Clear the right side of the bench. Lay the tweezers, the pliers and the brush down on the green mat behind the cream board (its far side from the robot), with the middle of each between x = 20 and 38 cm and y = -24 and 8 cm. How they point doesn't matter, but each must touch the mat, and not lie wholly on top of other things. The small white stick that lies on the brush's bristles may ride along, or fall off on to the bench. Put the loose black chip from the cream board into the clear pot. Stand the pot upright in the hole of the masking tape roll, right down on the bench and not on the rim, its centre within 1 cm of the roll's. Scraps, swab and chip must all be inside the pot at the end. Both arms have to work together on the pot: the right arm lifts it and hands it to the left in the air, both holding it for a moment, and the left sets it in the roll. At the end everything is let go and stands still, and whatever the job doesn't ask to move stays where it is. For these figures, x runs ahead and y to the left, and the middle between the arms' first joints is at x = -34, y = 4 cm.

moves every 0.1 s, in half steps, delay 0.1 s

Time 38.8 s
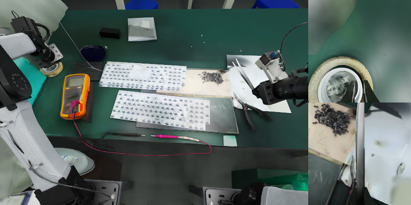C562 R585611318486587547595499530009 L378624373465581547581501558014

R490484591504526502492 L500446500
R482484607504528502492 L498430504
R489486581504524504492 L498436504
R489486583504524502492 L498434504
R488486591504526502492 L500432500
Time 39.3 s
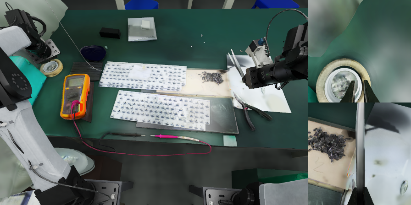C562 R581612330492588546598499518009 L378619374465582546581502558014

R478486608504526502492 L498422502506500503500
R485488583504522502492 L498428502508500503500
R485490581504524502492 L498432502508500503500
R484490587504524502492 L500434498506500503500
R477492602504524502492 L498428500506500503500
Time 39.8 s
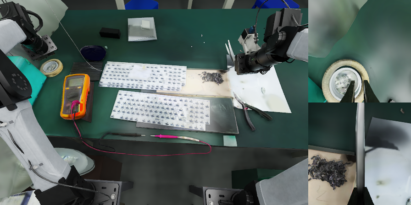C562 R577612345498589546600498507009 L378614374466582545581502558014

R481494578504520504492 L498436500506500503500
R481496578504518504492 L498444500508500503500
R480498586504516502492 L500458496506500503500
R475500602504516502492 L501462494
R478502576504512502492 L501462494
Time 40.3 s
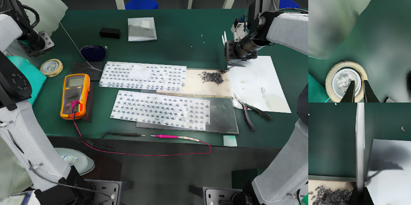C562 R573613359503589545600498498009 L378610375465582546581502558014

R483524561504510502492 L501462494
R490538551504508502492 L501462494
R488548553504506502492 L501468494
R487548541504504502492 L500486496
R488538533506502503492 L500504496
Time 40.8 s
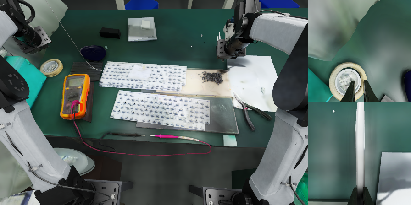C562 R571621367505590544600498494009 L378604375464580549581501558014

R491526527508502503492 L500514496
R492528519 L500514496
R493538509 L500514498
R492548501496502504492 L502514498
R492550501496502504492 L502514498
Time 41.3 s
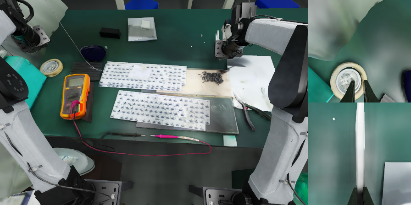C562 R571623371505587548600497494009 L378603375464580548581501558014

R492548501496502504492 L502512498
R492544503496502504492 L500510500
R492538501496502504492 L500508500
R492532503 L502508500
R492528503 L500508500
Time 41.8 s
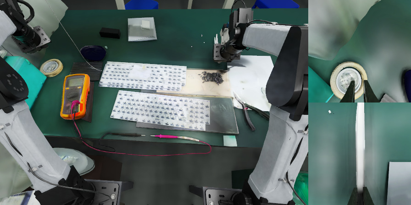C562 R571627371505588548600497494009 L378604374464580548581501558014

R492526503 L500508500
R492526503 L500506500
R492526503 L500506500
R492522501 L500506500
R494512503 L500506500
R494508503 L500506500
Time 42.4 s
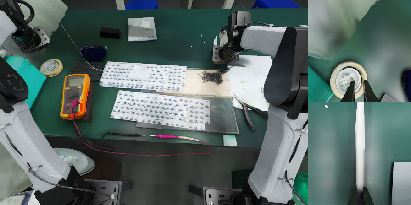C562 R570629371505588547600498493009 L378604374464580548581501558014

R496506502 L500506500
R496506502 L500506500
R496506502 L500504500
R496506502 L500504502
R496506502
R496506502
R496506502
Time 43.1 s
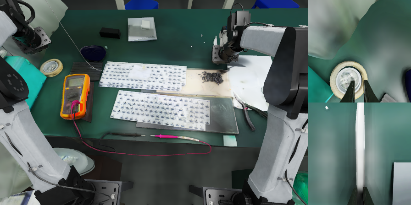C562 R570629371505588547600498492009 L378605374464581547581501558014

R496506500
R498506500 L500496502
R498506500 L500496502
R498506500 L500496502
R498506500 L500496502
R498506500 L500496502
R498506500 L500496502
R498506500 L500496502
R498506500 L500496502
R498506500 L500496502
R498506500498500502533 L500496502
R498506500498500502533 L500496502
R496506498498498502522 L500496502
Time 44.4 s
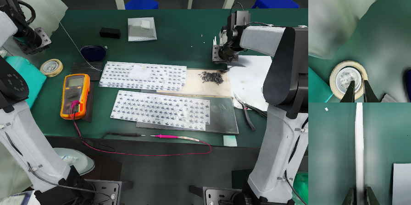C562 R570629372506588547600498492030 L378605374465581547581502558014

R496506496
R496506496 L500496502
R496506496 L500496502
R495488493
R495470491
R495438487
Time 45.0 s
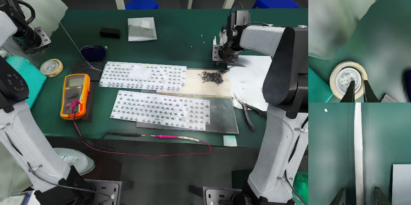C562 R570629372506588547600498492041 L378605374464580547581501558014

R497406490
R503372474510494499500
R510342463520490498500
R513348475526490499500
R521378460526486499500
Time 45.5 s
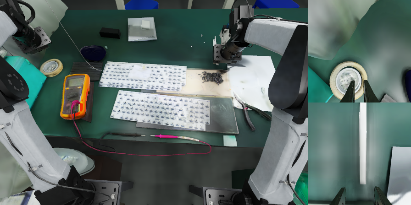C562 R568622365502591542600500495041 L378605374464580548581501558014

R529422437522484498500
R538450414518482498500
R538446412521478496500
R534436415527474497500
R531432417528472497500
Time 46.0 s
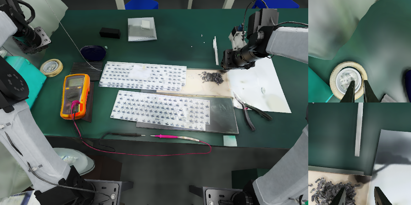C562 R572616351497587549600501504041 L378605374464580548581501558014

R527444416528472497500
R525458418527470497500
R521468418525470497500
R521480422525472497500
R518486430527472495500
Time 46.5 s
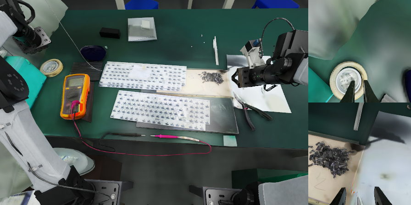C562 R578616334488582556598502518041 L378605374464580548581501558014

R513490439525474495500
R509490451521478496500
R506486462521482496500
R507482471521486494500
R507480475519488494500
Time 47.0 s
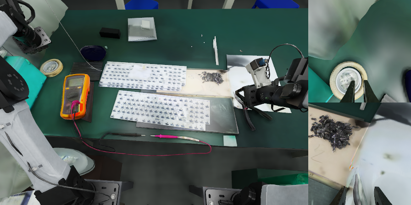C562 R580622323480578560596502528041 L378605374464580548581501558014

R508474483517490494500
R509472487515494494500
R509472489515496494500
R509474487515498494500
R512476485513498493500
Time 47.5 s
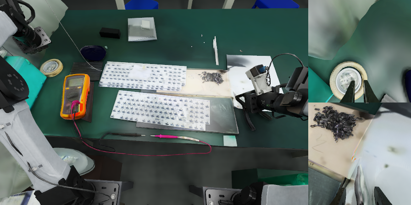C562 R581624319478576561595502532041 L378605374464580548581501558014

R512476485513498493500
R511472489513498493500
R509468495513498493500
R508466499513498493500
R508464499513498493500
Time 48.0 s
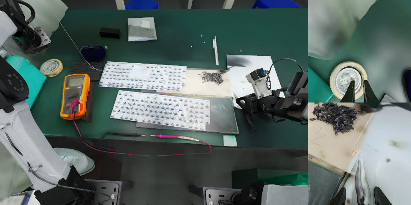C562 R581626317478576560595502532041 L378605374464580548581501558014

R508466499513500493500
R508464499513500493500
R508470501513500495500
R506482501508500497500
R500494498
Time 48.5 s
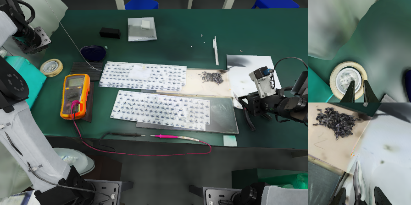C562 R582622317479574564595498532041 L378605374464580548581501558014

hold
hold
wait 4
R502506500498498500500
R502514498498496500500
R502522498498494502500
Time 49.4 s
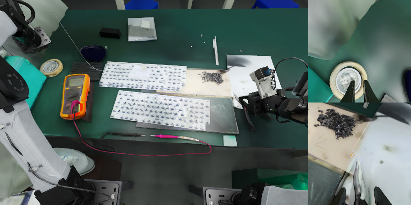C562 R582622317480573565594497533041 L378605374464580548581501558014

R502528498496494502500
R500528496494496503500
R498528498494496503500
R500528500496498504500
R500528500494498503500
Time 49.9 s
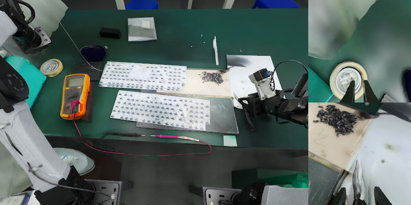C562 R582624317478573565594497535041 L378605374464580548581501558014

R500530498494500503500
R500530496493500505500
R500528496493500505500
R498524496494500503500
R498518498494500503500
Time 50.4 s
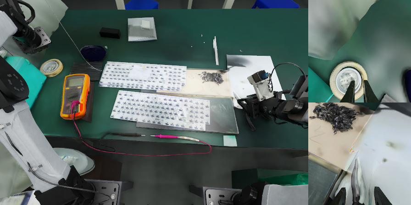C562 R583626317477574564594498535041 L378605374464580548581501558014

R498516498494500503500
R498518498494500503500
R498516498
R498512498
R500504500
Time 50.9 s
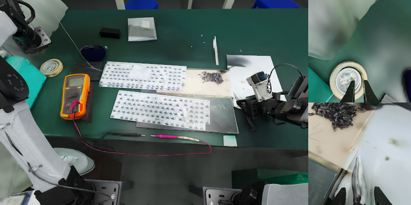C562 R582628316476575562594500535041 L378605374464580548581501558014

hold
R502500504
R502500504
R504498504
R504498504
R502498502
hold
R502500502502500498460
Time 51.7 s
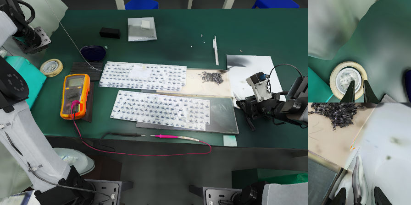C562 R582629316476575562594501535041 L378605374464580548581501558014

R502498502502500498460
R502500500500500498481
R504500500500500498481
R504500500500500498481
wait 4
R502478502
R504458502
R505420509
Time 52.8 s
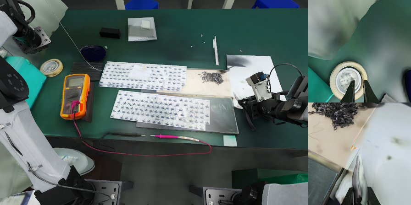C562 R582628316475576560593502536021 L378605374464580548581501558014

R506384517508500497490
R505358545515504494490
R497348566517508494490
R483384581515512496490
R470422585512516501490
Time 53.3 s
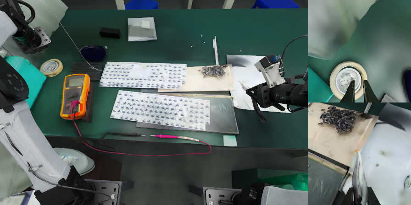C562 R582611321477577559594500535021 L378605374464580548581501558014

R465460579504520504490
R467480581501524506490
R471492581499528506490
R471494581499530506490
R484490557499524506490
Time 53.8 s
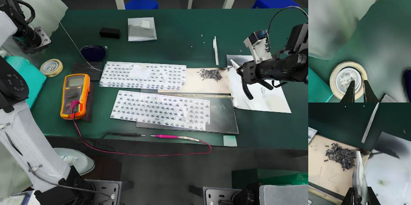C562 R575606338483576563596497529021 L378605374464580548581501558014

R483488559501524506490
R480486568504526504490
R471486583504526504490
R478488558504520504490
R481486558504522504490
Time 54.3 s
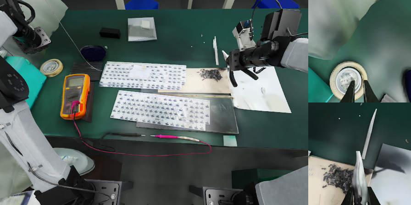C562 R569607351489577563598498519021 L378605374464580548581501558014

R480486568504524504490
R470486585504526504490
R476490556504520504490
R478492554502522504490
R479488564504522504490
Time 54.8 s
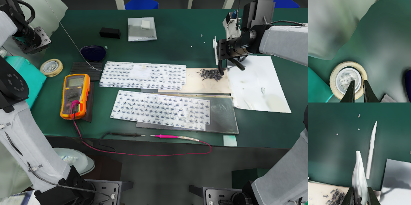C562 R564608363496577564600498509021 L378605374464580548581501558014

R471486581504524504490
R476490554504518504490
R478492556504518504490
R477490564504520504490
R469488581504520502490
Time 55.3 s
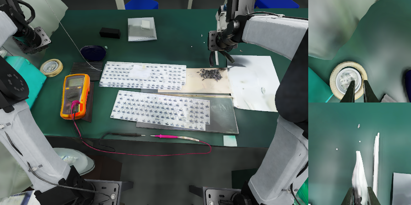C562 R560609376502577564600497501021 L378605374464580548581501558014

R472490553504516502490
R474502551506514503490
R478512558504512504490
R477518564504512504490
R479544540502510504490
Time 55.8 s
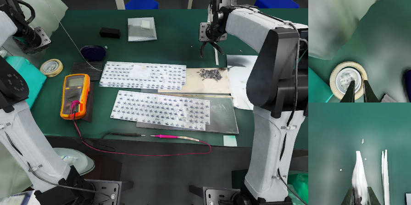C562 R555611389506576565600497495021 L378605374464580548581501558014

R486552521502508502490
R491546511504506502490
R496530504502506502490
R497538494498506504490
R497548490496506504490
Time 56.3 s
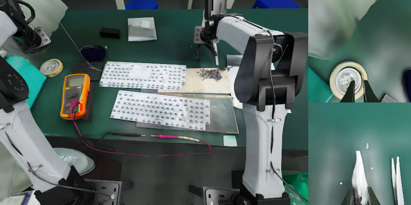C562 R553618395506574567600497493021 L378605374464580548581501558014

R495556487494504503490
R496558485492504503490
R495548487494504503490
R495540489496504504490
R495538489496504504490
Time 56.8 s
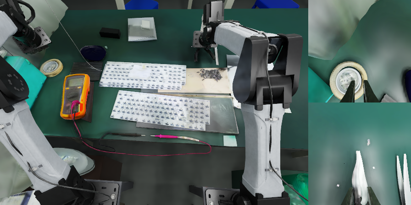C562 R553623395506574567600497493021 L378605374464580548581501558014

R495540487494504503490
R495544487494504503490
R495538487494504503490
R495532487496504504490
R495524487496504504490
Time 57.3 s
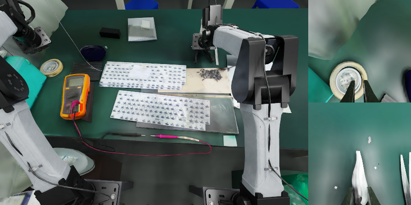C562 R553626395506574567600497493021 L378605374464580548581501558014

R495522487496504504490
R495520487496504504490
R495520487496504504490
R495514489
R495512491
